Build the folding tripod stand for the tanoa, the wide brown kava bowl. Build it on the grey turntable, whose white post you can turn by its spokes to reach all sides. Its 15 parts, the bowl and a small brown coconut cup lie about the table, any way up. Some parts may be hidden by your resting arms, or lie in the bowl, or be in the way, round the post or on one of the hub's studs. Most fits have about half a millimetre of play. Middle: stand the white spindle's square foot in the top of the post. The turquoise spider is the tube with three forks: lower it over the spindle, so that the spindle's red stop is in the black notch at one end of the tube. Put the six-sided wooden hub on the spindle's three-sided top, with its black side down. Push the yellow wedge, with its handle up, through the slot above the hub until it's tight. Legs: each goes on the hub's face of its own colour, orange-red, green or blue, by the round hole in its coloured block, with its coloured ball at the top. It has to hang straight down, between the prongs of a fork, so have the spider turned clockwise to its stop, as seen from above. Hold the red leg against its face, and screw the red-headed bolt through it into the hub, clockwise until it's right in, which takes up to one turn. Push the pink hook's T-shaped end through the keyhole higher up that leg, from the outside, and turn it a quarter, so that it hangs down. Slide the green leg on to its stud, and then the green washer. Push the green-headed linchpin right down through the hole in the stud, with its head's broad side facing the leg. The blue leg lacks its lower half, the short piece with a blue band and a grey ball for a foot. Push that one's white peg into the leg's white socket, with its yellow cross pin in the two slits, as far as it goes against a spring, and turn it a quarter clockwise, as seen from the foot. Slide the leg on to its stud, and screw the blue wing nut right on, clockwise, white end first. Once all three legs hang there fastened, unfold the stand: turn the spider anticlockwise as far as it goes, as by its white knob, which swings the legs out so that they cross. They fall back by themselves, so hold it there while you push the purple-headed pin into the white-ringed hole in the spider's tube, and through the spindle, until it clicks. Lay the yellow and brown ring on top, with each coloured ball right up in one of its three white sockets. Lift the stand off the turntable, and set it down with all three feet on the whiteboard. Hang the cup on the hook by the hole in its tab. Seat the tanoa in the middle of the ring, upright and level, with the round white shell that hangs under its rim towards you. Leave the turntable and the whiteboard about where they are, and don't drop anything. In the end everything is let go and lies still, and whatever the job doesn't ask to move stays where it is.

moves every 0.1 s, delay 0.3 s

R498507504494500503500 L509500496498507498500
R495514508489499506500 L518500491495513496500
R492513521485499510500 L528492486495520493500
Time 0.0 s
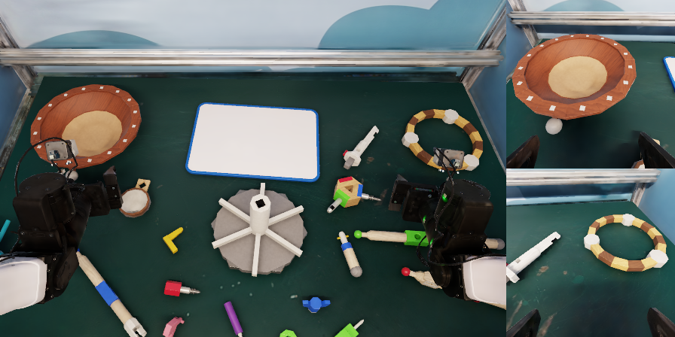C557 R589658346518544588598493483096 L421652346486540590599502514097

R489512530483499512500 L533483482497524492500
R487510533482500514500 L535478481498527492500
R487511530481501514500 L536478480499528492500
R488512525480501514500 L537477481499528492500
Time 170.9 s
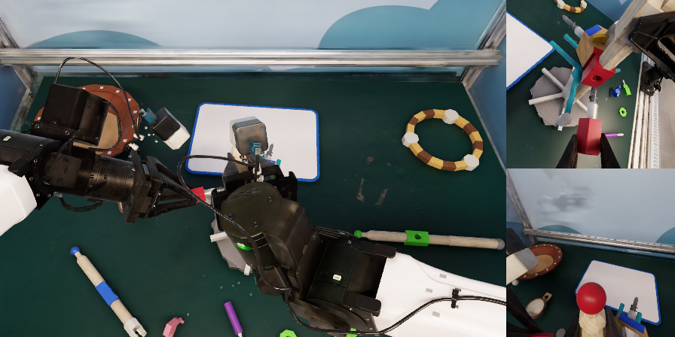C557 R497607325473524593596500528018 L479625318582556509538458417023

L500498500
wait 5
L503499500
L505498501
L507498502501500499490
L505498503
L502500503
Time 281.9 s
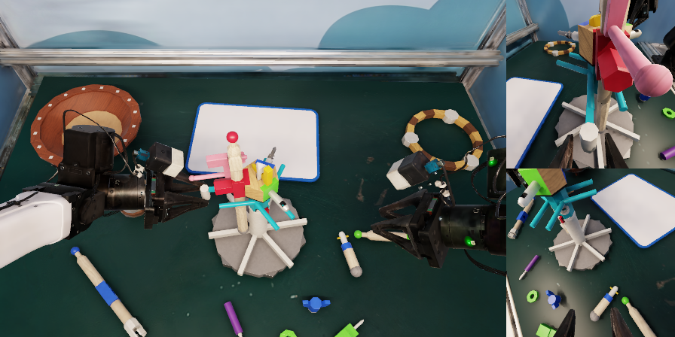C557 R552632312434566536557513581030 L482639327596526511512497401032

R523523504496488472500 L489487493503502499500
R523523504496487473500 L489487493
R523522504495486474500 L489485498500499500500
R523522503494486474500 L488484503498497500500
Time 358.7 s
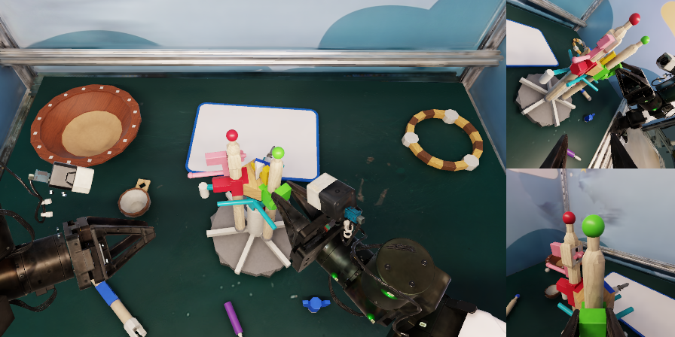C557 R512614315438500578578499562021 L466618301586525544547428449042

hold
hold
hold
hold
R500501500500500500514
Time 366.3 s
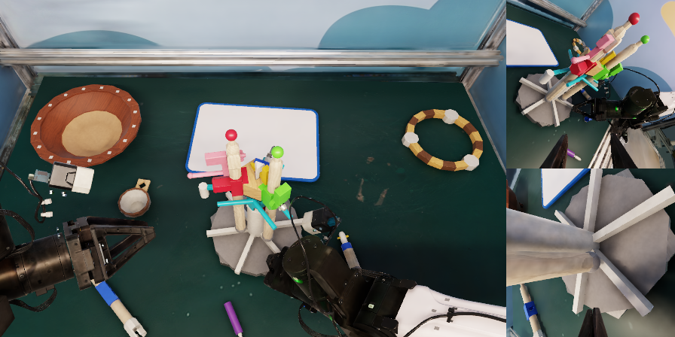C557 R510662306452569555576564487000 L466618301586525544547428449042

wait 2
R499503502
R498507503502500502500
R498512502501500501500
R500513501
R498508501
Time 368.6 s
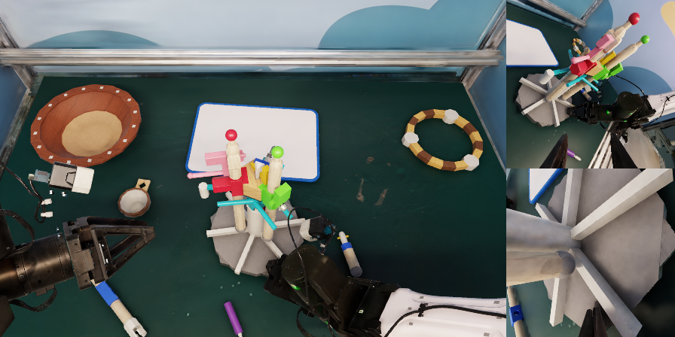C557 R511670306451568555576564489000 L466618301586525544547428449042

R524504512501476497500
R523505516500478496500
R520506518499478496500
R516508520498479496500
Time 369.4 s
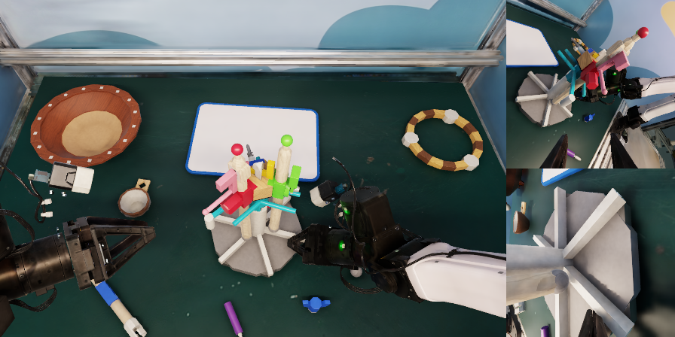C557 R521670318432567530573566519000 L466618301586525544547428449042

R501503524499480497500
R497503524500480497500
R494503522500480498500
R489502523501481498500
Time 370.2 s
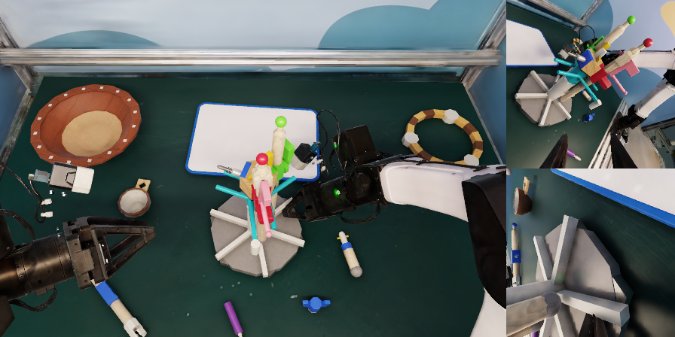C557 R518670334426567500561567543000 L466618301586525544547428449042

R484501514503489499500
R485501512503490500500
R485501507503491501500
R485501504502492501500
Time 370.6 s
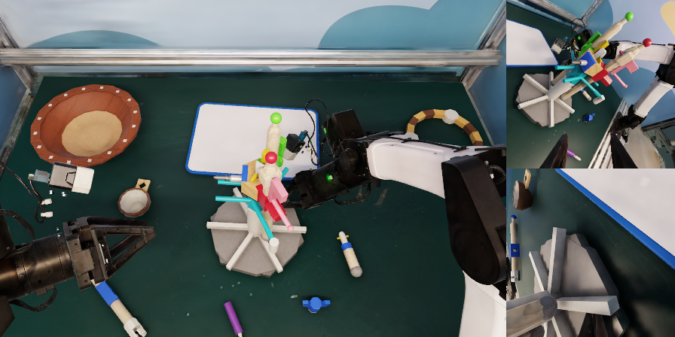C557 R516670339427568493557566549000 L466618301586525544547428449042

R484500503502493501500
R483500504502493502500
R482500503501493502500
R482500503501493503500
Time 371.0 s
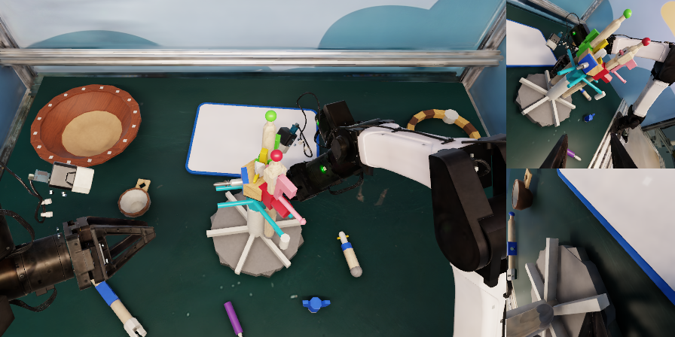C557 R514670342429569490554564554000 L466618301586525544547428449042

R483500501501493502500
R486500498500494502500
R487500496500495502500
R488500495499496503500
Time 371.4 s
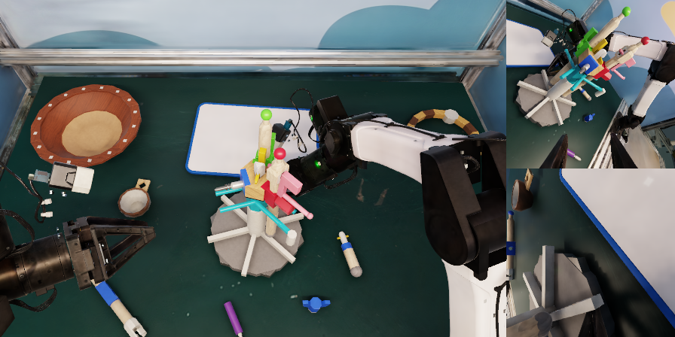C557 R512670345429570488552563557000 L466618301586525544547428449042

R488500495499497503500
R488500495499497503500
R489500495499497503500
R491500495499497502500
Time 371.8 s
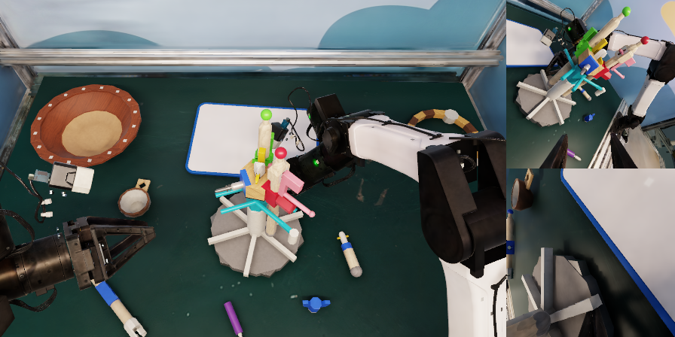C557 R511670345429570488552562559000 L466618301586525544547428449042

R494500495498498502500
R497500495
R498500495
R498500495
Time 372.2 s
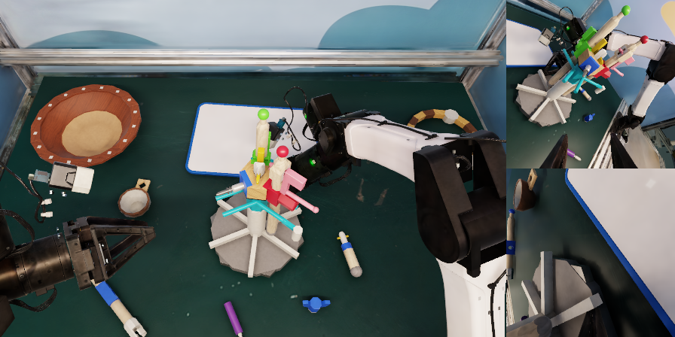C557 R509670345429569487550562560000 L466618301586525544547428449042

R499500495
R499500495
R499500496
R500500496
R500500497
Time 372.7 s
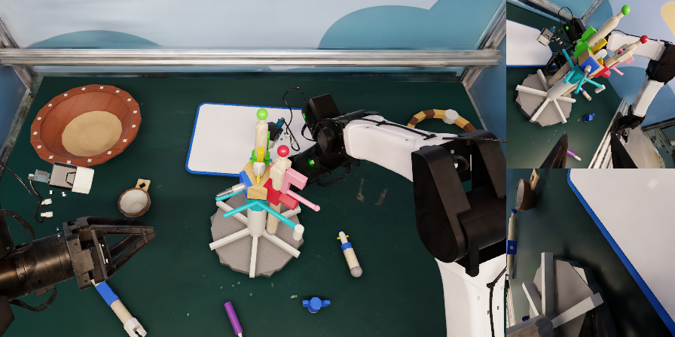C557 R508670345428568487549563560000 L466618301586525544547428449042

R501500498
R501500498
hold
hold
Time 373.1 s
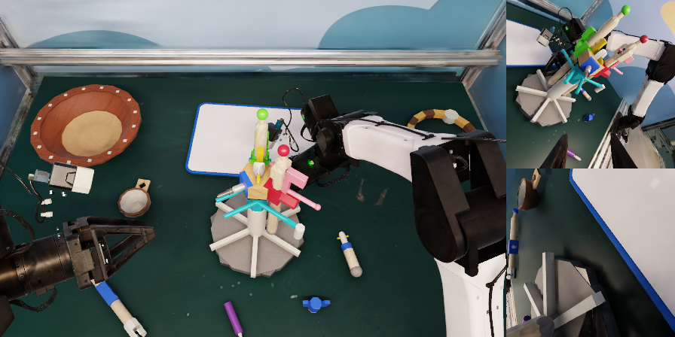C557 R508670345428568486548564560000 L466618301586525544547428449042

R506492497499500499500 L497501504504500504500
R511483494497500498500 L494502508507500509500
R514474494498499498500 L491498514511500515500
R517465499502499499500 L488495521514499518500
R526457503508497501500 L487492523514499519500
R536450503513496502500 L486494522513499519500
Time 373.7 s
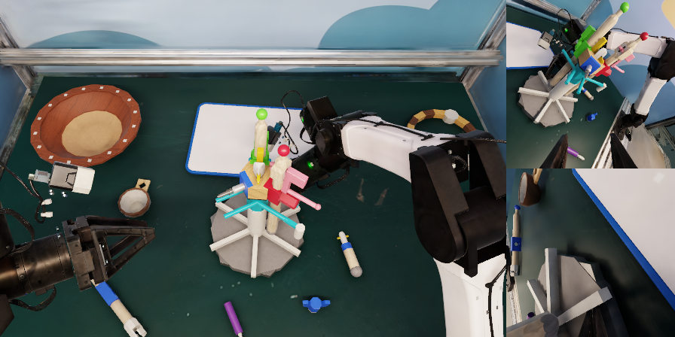C557 R508670342429568482548566558000 L466619302586526545549432445042

R537451505514497503500 L488495517510499515500
R542454501516496503500 L489496514508499513500
R544462493517494502500 L491496513507500512500
R547467486517492501500 L491494515506500512500
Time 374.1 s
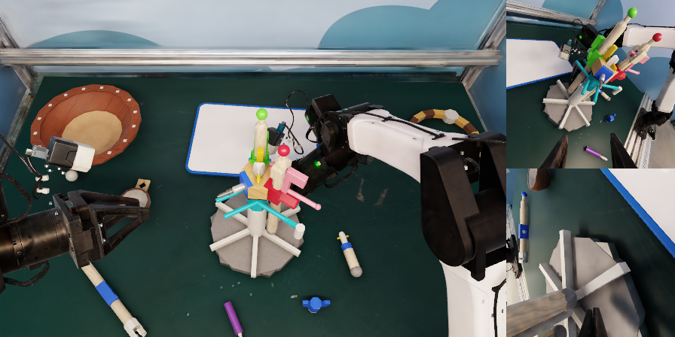C557 R512664338430568478545566561000 L462616309581534548559448439042

R538472492515494500500 L493496512504500509500
R538472491516494500500 L493497509504499508500
R540474487517493499500 L494497507503499507500
R546474480519493498500 L494495509503499506500
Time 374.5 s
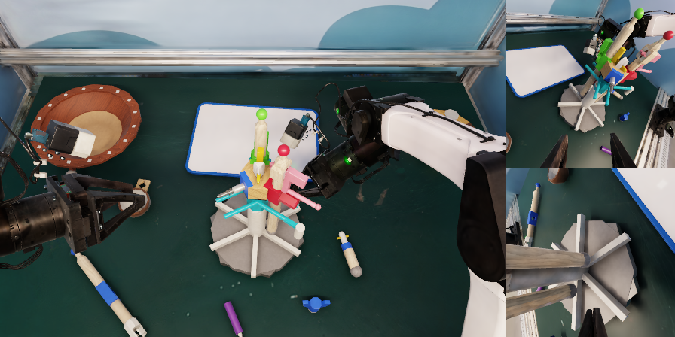C557 R522655335429568481538560571000 L460614314577539550564459435042

R549472479521493496500 L495496507502499505500
R549474477522492495500 L496498504501499503500
R544478478520492494500 L496500502
R542482474520492493500 L497499502
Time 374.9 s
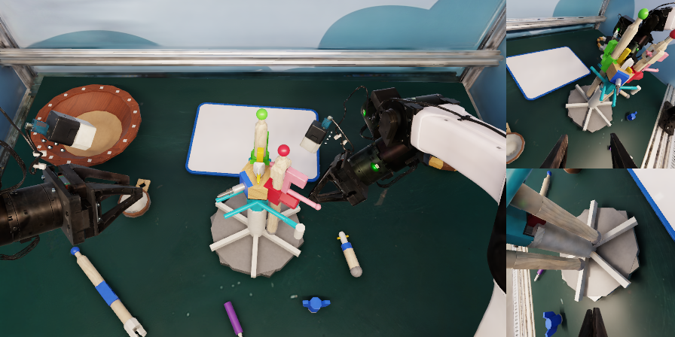C557 R531650330429568484531551580000 L459613316575542551565465433042

R542484471521492491500 L497499502
R537487474519493491500 L498499502
R533486472520495490500 L498499501
R531489468520497489500
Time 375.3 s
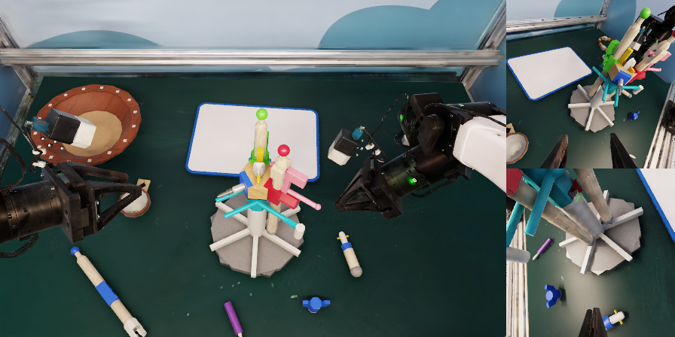C557 R541644322431571490524536590000 L459613316574542552566466433042

R527492473515500489500
R518491474517504488500
R508494473518508487500
R507498477514509489500
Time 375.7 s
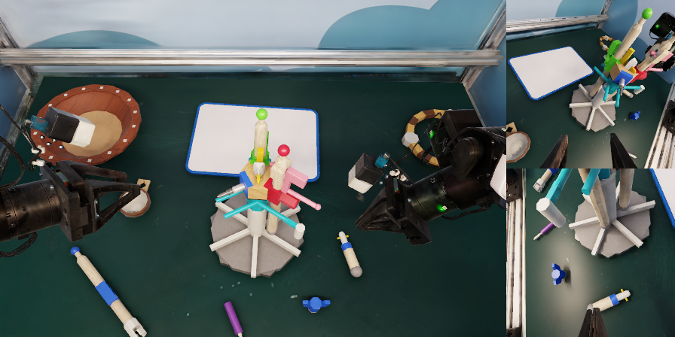C557 R547640312434575498519519596000 L458613317574543552567466434042

R496495484514512491500
R489496493513517493500
R490500496511516494500
R488496501512520496500
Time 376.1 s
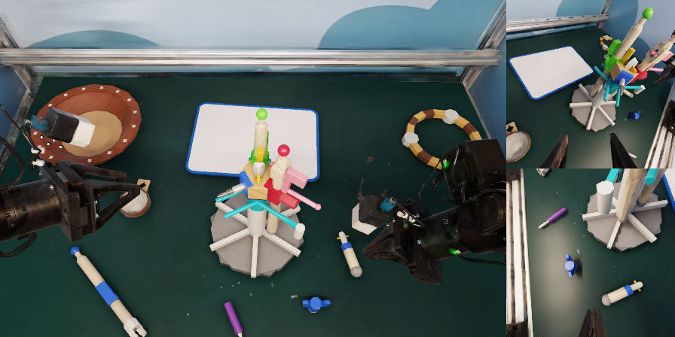C557 R546638300440580508519505598000 L458613317574543552567466434042

R484495508512523498500
R487496510511520499500
R485493514511522502500
R480491519512524504500
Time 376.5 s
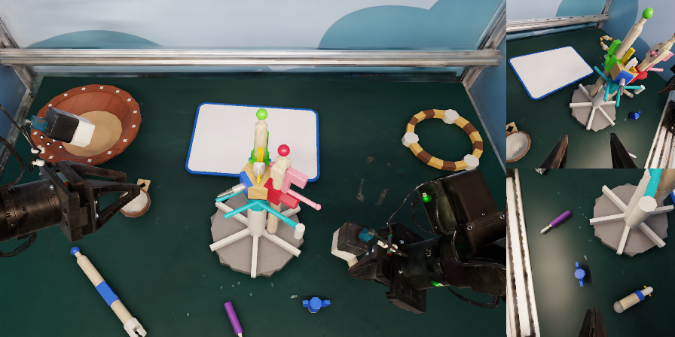C557 R539639292444582515523497597000 L458613317574543552567466434042

R477490516512521504500
R474489517512522507540
R471488520511523508540
R465490518510522509529
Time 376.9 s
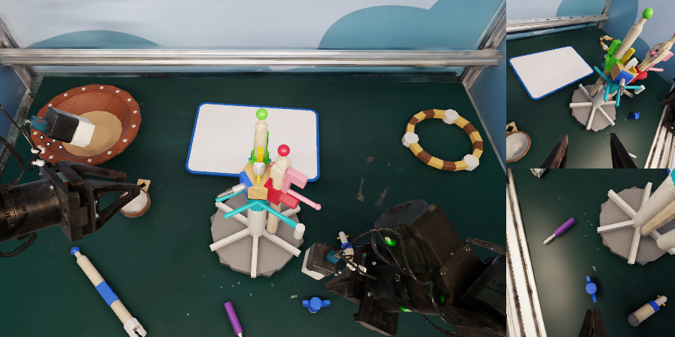C557 R530642287447582521528494596000 L458613317574543552567466434042

R474487520510521510505
R473485522510521511500
R469485521509520512500
R460488516508518512500
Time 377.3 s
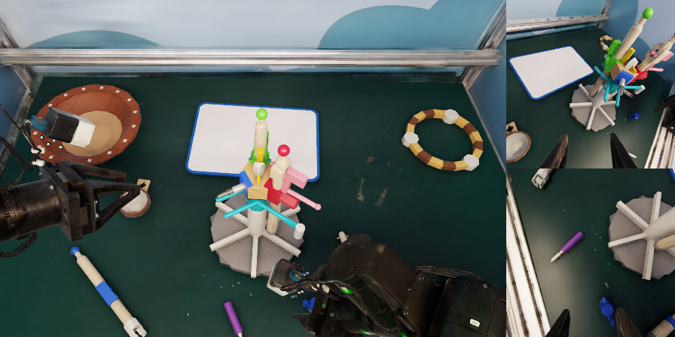C557 R519644283449582526534492594041 L458613317574543552567466434042

R465484518508517512500
R462478521508518515500
R457475523508518516500
R451478520508518516500
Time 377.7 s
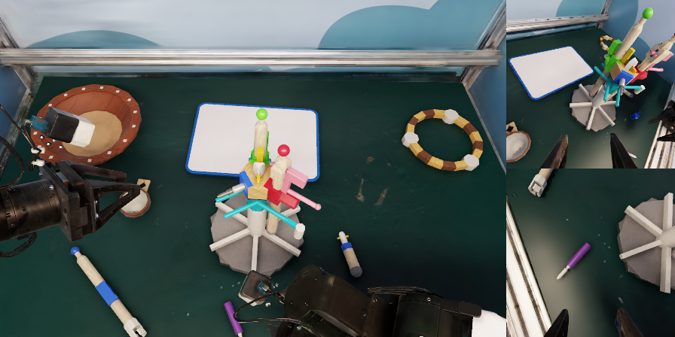C557 R510649280452583529540491591043 L458613317574543552567466434042

R461478521508516515500
R461478522507516515500
R458478524507517515500
R450480522506517515500
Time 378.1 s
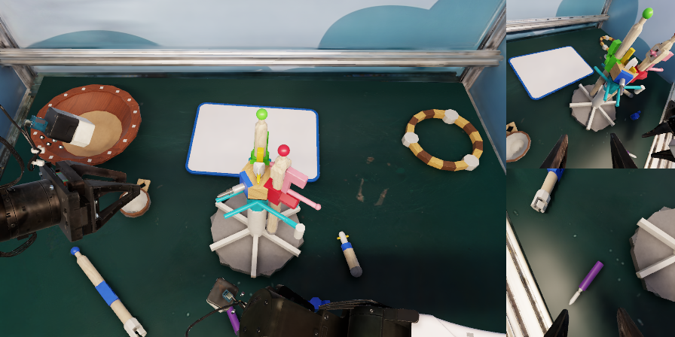C557 R499652278452582533546491588043 L458613317574543552567466434042

R461479522506515514500
R463479523506516514500
R460480525506516514500
R451483524506516514500
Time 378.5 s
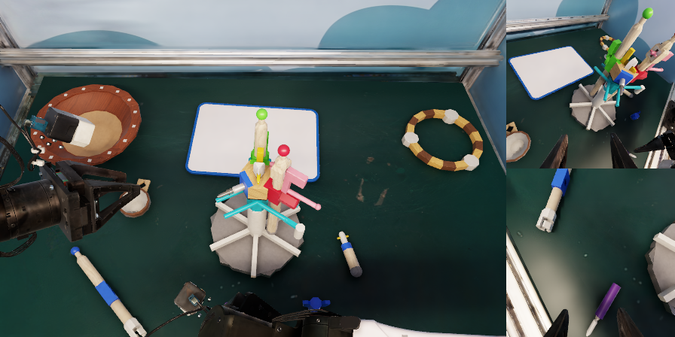C557 R488655278453581535551493586043 L458613317574543552567466434042

R463482523506514513500
R464482525506515513500
R462482526506515513500
R452485527506515513500
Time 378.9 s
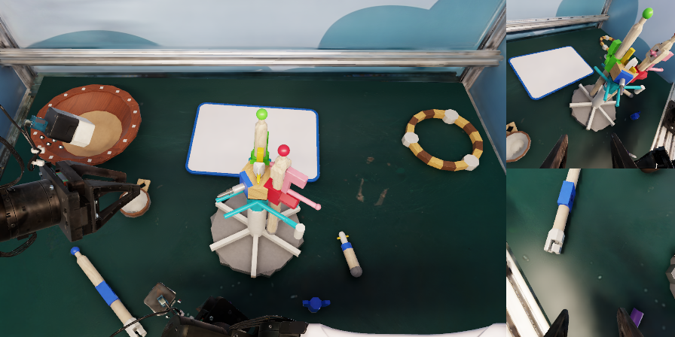C557 R477658277453580538556495582043 L458613317574543552567466434042

R464483525506513512500
R465484526506513511500
R464484528506513511500
R459485528506512511500
